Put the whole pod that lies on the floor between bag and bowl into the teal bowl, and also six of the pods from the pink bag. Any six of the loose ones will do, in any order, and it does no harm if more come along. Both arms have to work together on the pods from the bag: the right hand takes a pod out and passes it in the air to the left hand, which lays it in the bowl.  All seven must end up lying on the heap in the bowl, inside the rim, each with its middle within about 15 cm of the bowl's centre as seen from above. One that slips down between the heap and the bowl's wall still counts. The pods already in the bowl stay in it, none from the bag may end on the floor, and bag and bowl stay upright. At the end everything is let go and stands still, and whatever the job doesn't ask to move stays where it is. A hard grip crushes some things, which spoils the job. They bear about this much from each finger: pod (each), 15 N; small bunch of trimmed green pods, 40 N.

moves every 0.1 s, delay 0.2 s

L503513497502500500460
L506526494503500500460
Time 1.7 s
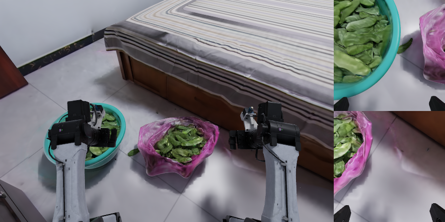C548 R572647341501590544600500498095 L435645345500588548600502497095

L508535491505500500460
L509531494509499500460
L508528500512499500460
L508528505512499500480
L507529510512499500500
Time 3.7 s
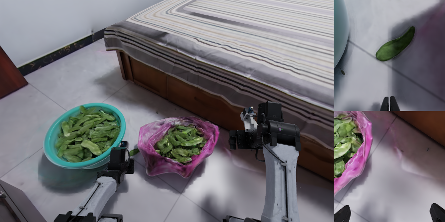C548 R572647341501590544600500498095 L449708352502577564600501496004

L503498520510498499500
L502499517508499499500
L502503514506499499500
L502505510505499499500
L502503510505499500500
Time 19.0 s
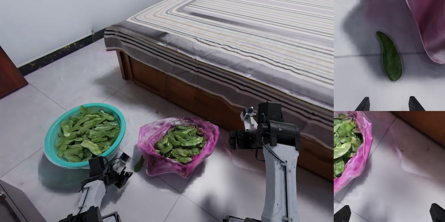C548 R572647341501590544600500498095 L450709339543572555579500439047

L499502498
L500502498
L501502498
L501502498
L501502498
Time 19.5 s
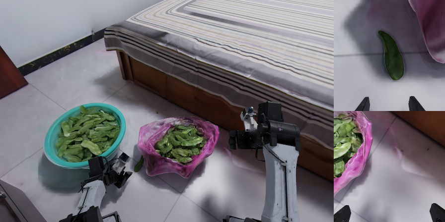C548 R572647341501590544600500498095 L449709339542572555580500439047

L501502498
L501502498
L501502498
L501502498
L501502498
L501501498
L506505504500498499500
L511508509502495498500
L514510515504493497500
L514509520505491497500
L510505526507489497500
L509503529509488497500
L504498525508490498500
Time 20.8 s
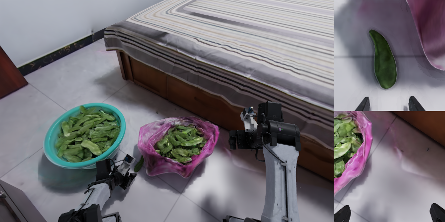C548 R572647341501590544600500498095 L455715340542571557582497442047

L503497524508491498500
L503495524509491498500
L505499520507492498500
L504498516506494498500
L501496516506495499500
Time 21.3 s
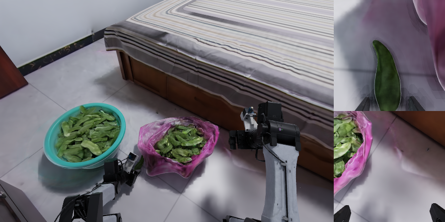C548 R572647341501590544600500498095 L459718345539567563586498449047

L501497515506496499500
L502500512505497499500
L502502510504497499500
L502503508503498500500
L501505506
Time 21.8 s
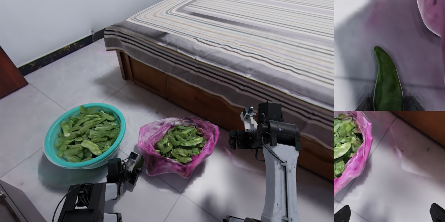C548 R572647341501590544600500498095 L459719348538564567588499452047

L501504503
L500504501
L501504499
L501504499
L501504499
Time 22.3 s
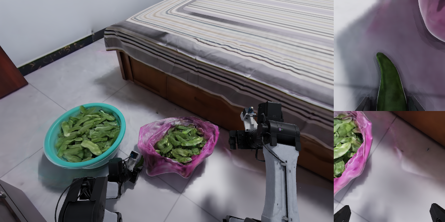C548 R572647341501590544600500498095 L459719350537562569588501452047

L501504499
L500504498
L500504498
L500504497
L500504497
L500504497
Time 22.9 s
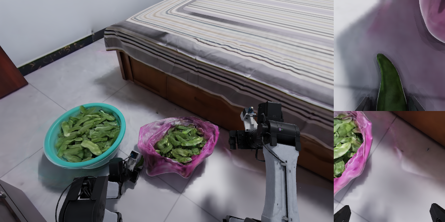C548 R572647341501590544600500498095 L460719351537562570588501453047

L500504497
L500504497
L500504497
L500504497
L500504497498500500485
L500504497498500500485
L501504496498500499491
L501504496
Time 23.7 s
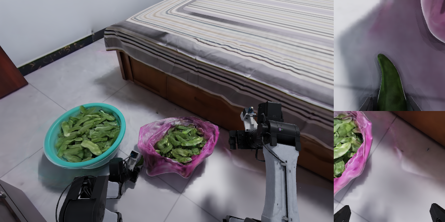C548 R572647341501590544600500498095 L459719351536562570589501454033

L501504496
L501503496
L501503496
L501504495
L501503496
L502503496
L502502497
L502502497
L501502497
L501502497
R495503502500503501460 L501498496
R490505505500507501460 L501495494
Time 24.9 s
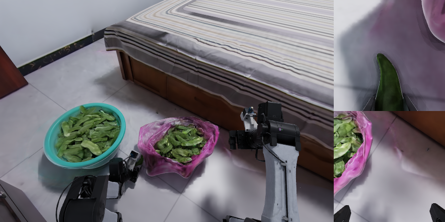C548 R572647341501590544600500498095 L459719351536561570589501454033

R487508507500510502471 L500491493
R486507509502512502492 L499488495
R489506510503515502500 L498480496
R490505510503516502500 L496471497
R490503510504516501500 L494462498506497500500
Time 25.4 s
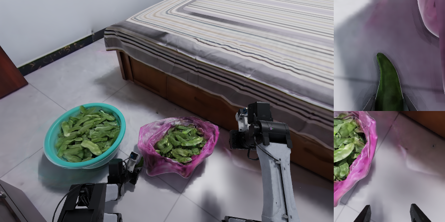C548 R566651343502591542599502490048 L460719347537566566589497454033

R490503510504516501500 L494454502510495500500
R490505510503516501500 L493447501513490500500
R491505510503516502500 L490445499514486500500
R492507511502516502500 L487443497515482499500
R491509512502516502500 L487445494514480499500
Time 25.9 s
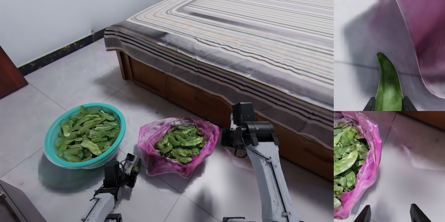C548 R561652346507590543597504475048 L458707341533563570592496461033

R490509512501516501500 L485446492513478498500
R490509511502516501500 L484443492514477498500
R491508511502516501500 L481437495515474498500
R491507511502516501500 L479431496517473498500
R491508511502516501500 L476427504517471497500
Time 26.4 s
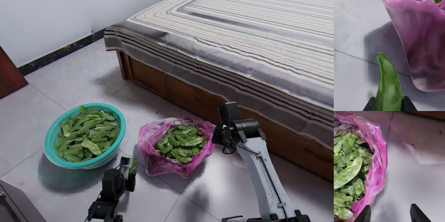C548 R556656349511590542592506462048 L457696334521557579597497477033

R491508511502515501500 L471425510518468496500
R491506511503515501500 L469426522517468496500
R491505510503516501500 L469429531517469495500
R490505511503516501500 L472433538516472495500
R490504511503515501500 L474432543518475494500
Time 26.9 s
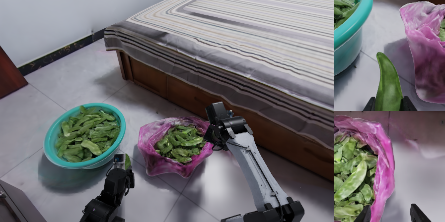C548 R550660351516591539585508447048 L451681334496555583600498506033

R494500510504512500500 L482436535520482494500
R494498510504512500500 L484433537521484495500
R493498510504512500500 L485432539521484495500
R495497509503510500500 L487434535521486496500
R494500507503510500500 L486436538520485496500
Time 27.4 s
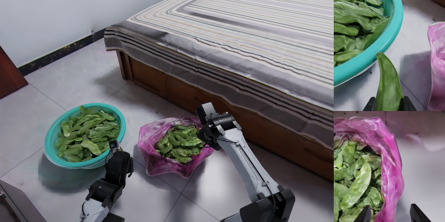C548 R546663354519591537577510436048 L445674344478557579596498528033

R494501507502512499500 L484437538519484496500
R495499506502509499500 L485437532520486496500
R494501507502510499500 L481438534519484497500
R495502506502512499500 L477444534516482497500
R492503507502513499500 L469445540514478496500
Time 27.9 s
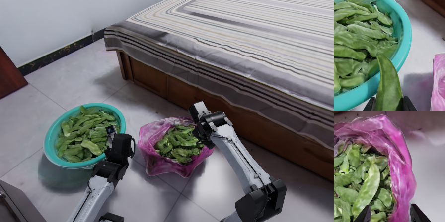C548 R542665356521591536570512429048 L442668354469558576591496541033

R490504508501514499500 L465450540512477496500
R491505507501514499500 L460460533510477496500
R492504506501514499500 L458467530508477496500
R492504505501514499500 L456473527506477496500
R492504505501514499500 L456476526505478497500
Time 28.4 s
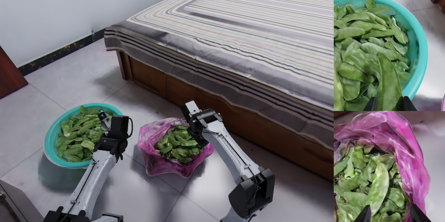C548 R536668360524591534559514420048 L430663367454563563578494563033

R491505505501514499500 L456479524504478497500
R491506505500514499500 L456480524504479498500
R491506505500514498500 L455481524503479498500
R492506505500515498500 L455482524503479499500
R493506503500514498500 L458483523502480499500
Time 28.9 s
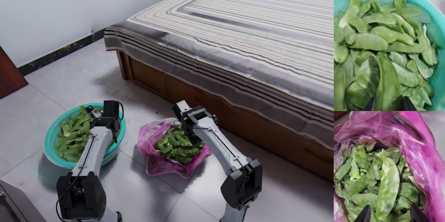C548 R531670363526591531547516413048 L417667375445572543560498580033

R495505502500512498500 L463483520503482500500
R497504501500510497500 L468482516503485501500
R500501500500507497500 L477480510505490503500
R501501500499506496500 L479478510506491504500
R501501500499506496500 L480478511506492504500
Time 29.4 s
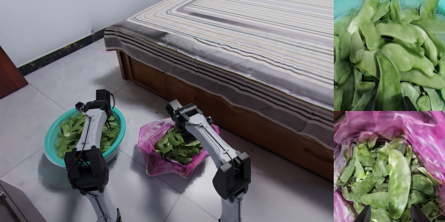C548 R526673366527592528534519408048 L404671382443579523541503591033

R500502500499505496500 L478477516507492504500
R501503499499504496500 L478480514507493505500
R502502498499504496500 L480481512506494505500
R502501499499503496500 L482479512507494505500
R501501500499503496500 L482478514507494505500
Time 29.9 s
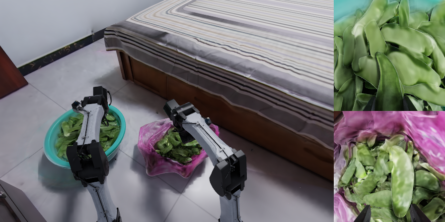C548 R525674366528592527529519406048 L400672383443581516535506594033

R501502499499503495500 L481479513507494505500
R502502499498502495500 L483479511507496506500
R504501498498502495500 L486479509508497506500
R505500498499501495500 L488478509508498506500
R505500497499501495500 L488477510509498506500
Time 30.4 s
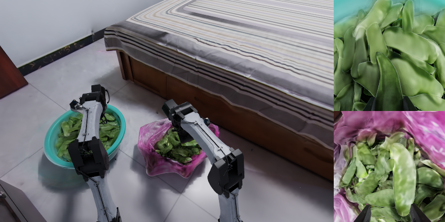C548 R524674367528592526526519405048 L398673384444582511530508595033

R505500497499500495500 L488477511510498507500
R505500497499500496500 L488477512510498507500
R503500499499500497500 L489479511509498506500
R502500500 L491482509508499505500
L494489505505499504500
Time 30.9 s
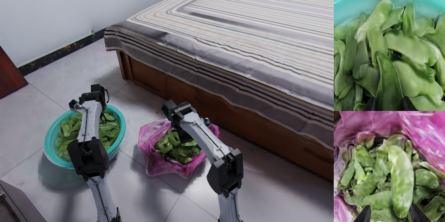C548 R525674366532591526526517405048 L396670385442580514529505595033

L498496502
L500498500
L502499498
L502500498
L502500498
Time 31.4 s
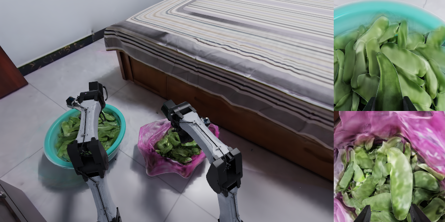C548 R525674366533591525526517405048 L394667387438577517528502596033

L502500498
L502499498
L502498499
L502497499
L501497499
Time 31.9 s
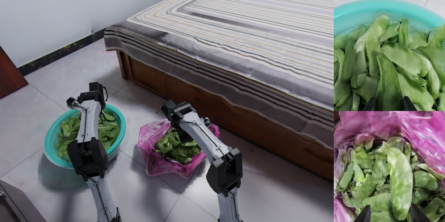C548 R525674366533591525526517405048 L394668387439577516528503596033

L501497499
hold
hold
hold
hold
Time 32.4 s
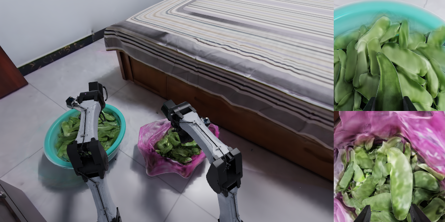C548 R525674366533591525526517405048 L395667386438577516528502596033

R504508498495500499500 L498508499
R508516496491500497500 L495514497
R511523496488500496500 L494519497
R512526495487500496500 L492517499501501499500
R511520496489500497500 L491509502503501499500
R511517496491500498500 L494502504504501500500
R509516495492500498500 L497498505504501499500
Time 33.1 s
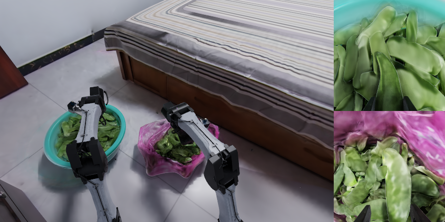C548 R527680366536592518526508404048 L393674384439578513528505596033

R509517495492500498500 L500498505503501499500
R508516495492500498500 L500499504
R508516496493500499500 L500499503502501499512
R508516496493500499500 L500499503501501499512
R508517496493500499500 L500500501501501499507
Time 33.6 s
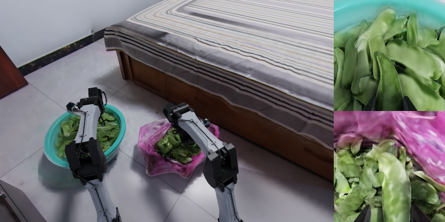C548 R528683366538591514527504404048 L393674385439577516528503596037

R508517497493500499500
R506516497494500499500
R505513497495500500500
R504511497496500500500
R504509497496500500500 L500502499
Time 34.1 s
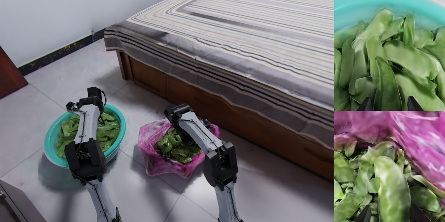C548 R530685366539591511527500404048 L393673385439578517529501596044

R504509497496500500500
R504508497496500500500
R503507498496500500500
R502505499
R501503499
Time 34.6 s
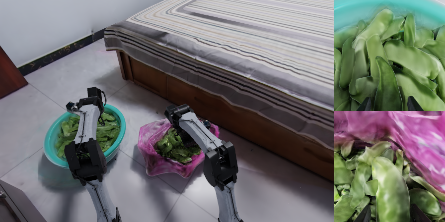C548 R530686365539592510527499404048 L393674385439578517529501596044

hold
hold
hold
R500499499500501500489
R500499499500501500489
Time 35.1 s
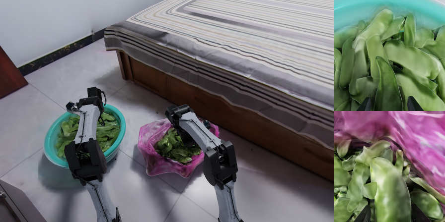C548 R531688365539592508527497404048 L393674385439578517529501596044

R500500500501501500494
R499500502
R499500502
R499500502
R499500502
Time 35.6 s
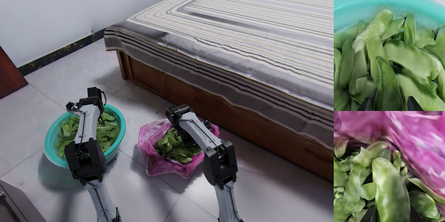C548 R531688365539592507527495404037 L393674385439578517529501596044

R499500502
R499500502
hold
R499500501501500501507
R499500500501500500507
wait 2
R499498500
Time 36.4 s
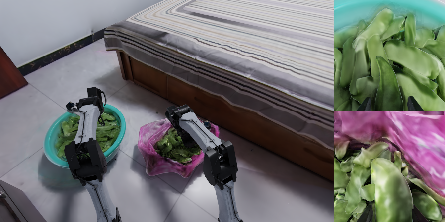C548 R531688365540591507526496404043 L393674385439578517529502596044

hold
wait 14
R500499500500500501491
R500499500500500501491
R500499500500499501495
hold
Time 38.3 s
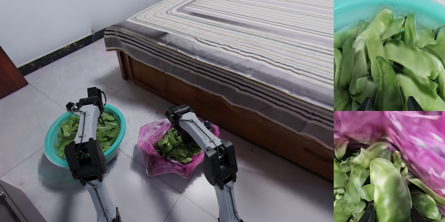C548 R531688365540592507526496404040 L393674385439578517529502596044

hold
hold
R499500500500500500506
hold
hold
hold
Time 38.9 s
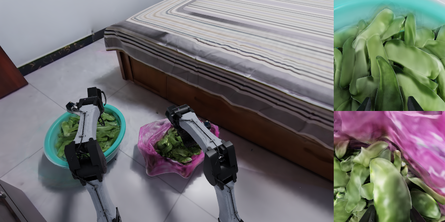C548 R531688365539592507527496404039 L393674385439578517529502596044

R501500500500500500508
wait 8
R499496499 L502494500
R498492499 L505487499
R497486499502500500500 L508483498
R496482500504500501500 L512485497499501498500
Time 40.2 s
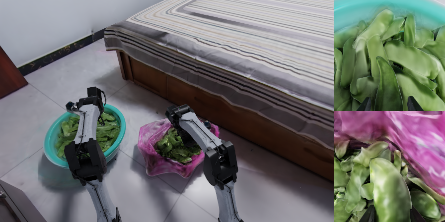C548 R531687365539592508527497404039 L393671385439577518529501596044

R495478497507497500500 L517490495498502495509
R492472496510493499500 L523494495498503492509
R488473497511486496500 L531498496498505488505
R488479498510481492500 L537499495499507485500
R490488501508477488500 L540500495499508483500
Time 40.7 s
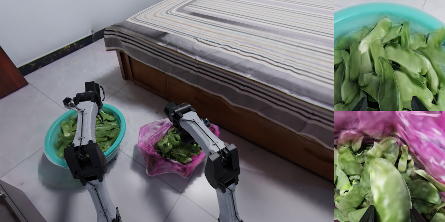C548 R526679366532592520532509406039 L396664384442579519531499595052

R492492504507476486500 L542499494500508481500
R492492506508475486500 L543495494501508480500
R492490507509475486500 L543493494502509480500
R492489508509474486500 L544492493503509479500
R491488509509474485500 L545491493503509479500
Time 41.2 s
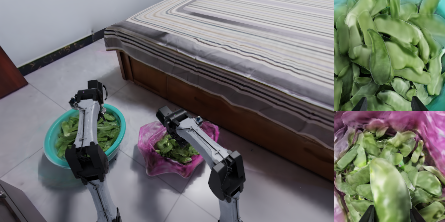C548 R520676365532588535556512418039 L406665383459589521538495592052

R491489509509474485500 L545490493503510479500
R490490509509474485500 L545489494503510479500
R490490508509474486500 L545490494503510479500
R489489509510475486500 L545490494503511479500
R488488509510475486500 L545489493503511479500
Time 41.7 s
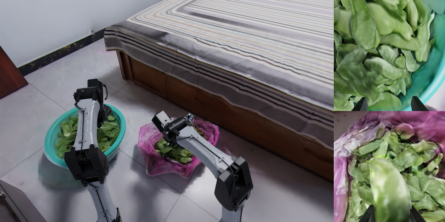C548 R514674366526581553583509445039 L420664381484595526544484589052

R487488509510475486500 L545488493503511479500
R487489509510475487500 L545488493503511479500
R487489509510475487500 L545488493503512479500
R486488509510474488500 L545488493504512479500
R484488509510474488500 L546487492504512479500
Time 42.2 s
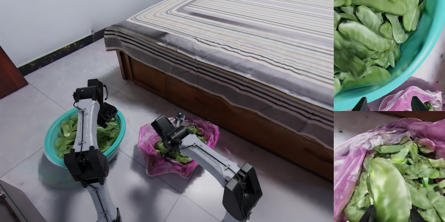C548 R510672367516574565597501475039 L432663380508596527547473584052

R482489508510473489500 L547488491503512479500
R480490507509473490500 L547490491502512478500
R478490506509473490500 L546492491501511478500
R477489506509473491500 L546493490501511478500
R477490506509473491500 L546491489502511478500
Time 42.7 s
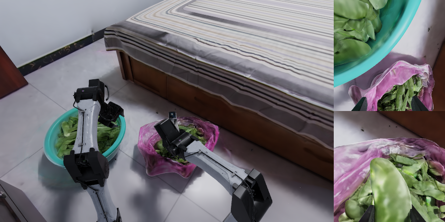C548 R506670368502567574599490506039 L444660379531591528548460578052

R477490506508472491500 L547488490503512477500
R477489506508473491500 L547486492504512477500
R477489505508472491500 L547486493504511477500
R480490505508474492500 L545487493504511478500
R483492505508477493500 L541486493504510480500
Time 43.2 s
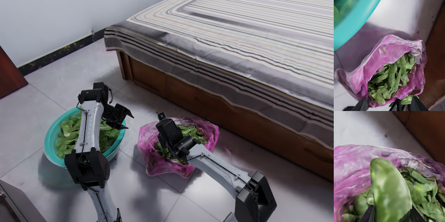C548 R497667369484563576590478538039 L457660377553582522546450573052

R485492505507481494500 L535485494505508482500
R489494504506487496500 L527486494504506486500
R491494504505489497500 L524487494504505488500
R492494504504491498500 L522487495503505489500
R492495505504491498500 L522489494503505489500
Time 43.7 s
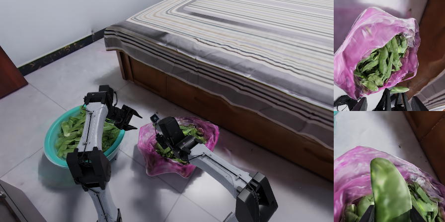C548 R493666369471561574577469556039 L466658376566572520543442569052

R492494505504492499500 L522490494502505489500
R492493506504492499500 L521491493502505490500
R492492506504492499500 L521489493502505490500
R492492507504494500500 L519490493502504490500
R493492507504496501500 L516490494502504492500
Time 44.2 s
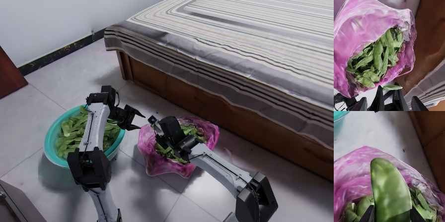C548 R492666369467562572570465562039 L470658375571568518541439568052

R494492508504498502500 L513491494501503493500
R495492508503499502500 L512490494501503494500
R496493508503500502500 L511490494501503494500
R496493508503500502500 L511491494501502494500
R497494507503500502500 L509492495501502495500
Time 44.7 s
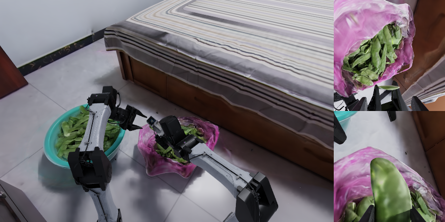C548 R491665369464561571567464565039 L472657375573566518540437567052

R497497506 L506494496501501497500
R498501503 L503497498
R498503502
R499503500
hold
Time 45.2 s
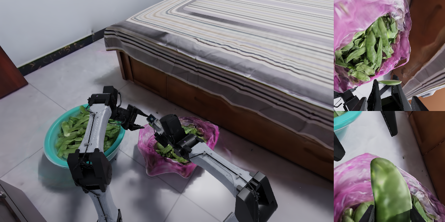C548 R490664371463558572567463564039 L474655374576562517539435565052

hold
hold
L509504500
L516507500499501502500
L517507500
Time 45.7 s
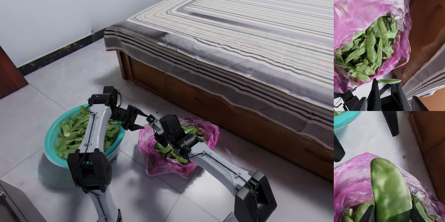C548 R490664371463559572567463564039 L474655374576562517539435565052

L515506502
L509508504501498503500
L507508505501498504500
L503506506502498504500
L503506506502498504500
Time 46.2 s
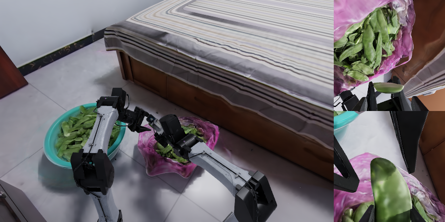C548 R490664371463559572567463564039 L482658373577562514540436566052

L501507505501498503500
L502508505501498503500
L502507505501498503500
L502507505502499503500
L500504504502499503500
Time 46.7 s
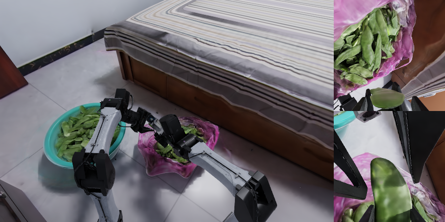C548 R490664371463559572567463564039 L485660373577562514540436566052

L497502504502498503500
L496501504502498503500
L496502503501498504500
L496502503501499504500
L497502502501499503500
